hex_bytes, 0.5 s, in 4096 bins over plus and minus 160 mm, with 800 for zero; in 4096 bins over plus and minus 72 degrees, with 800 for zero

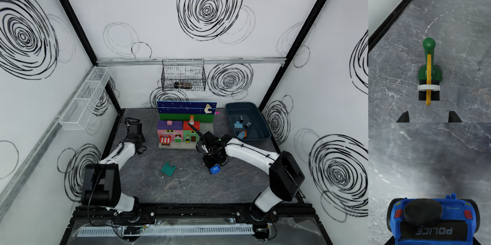R 154 795 362, -6 99 8, 89 1 45, 60. L -305 766 511, -36 70 62, 87 0 50, 36. Camera 890, 0 77 64, 100 0 0

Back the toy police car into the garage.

95A7BA9007D083E9F0CB380080080080080080096C
